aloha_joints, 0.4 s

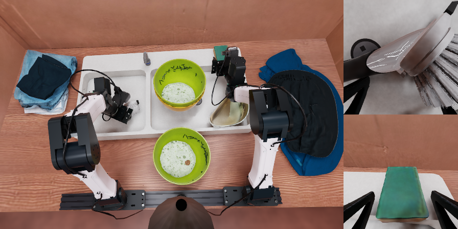R joints 5 130 72 38 0 -1, 598 -214 93, 94 6 -34, 7 -100 1, 91. L joints 6 110 63 -33 7 32, 368 271 31, 20 -10 -97, -44 -90 0, 91. Camera 3 19 887, 38 2 -93, -3 -100 -4
[0.112, 1.915, 1.106, -0.573, 0.122, 0.558, 1.00, 0.081, 2.264, 1.261, 0.660, -0.001, -0.017, 1.00]

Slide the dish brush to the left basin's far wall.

[0.084, 2.101, 1.378, -0.587, 0.135, 0.447, 1.00, 0.079, 2.277, 1.258, 0.672, -0.003, -0.016, 1.00]
